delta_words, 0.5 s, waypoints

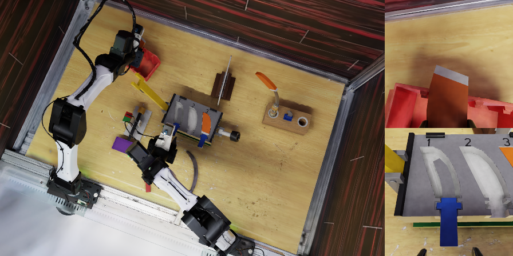R -82 1359 255, 31 64 71, 92 0 -39, 37. L -217 1361 603, 20 78 59, 90 9 -42, 31. Camera 1469, 0 98 21, 100 0 0

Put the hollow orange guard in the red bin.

R open 1 L left 10 up 2 away 8 tipaway 2 ccw 5 tipleft 1 close 31
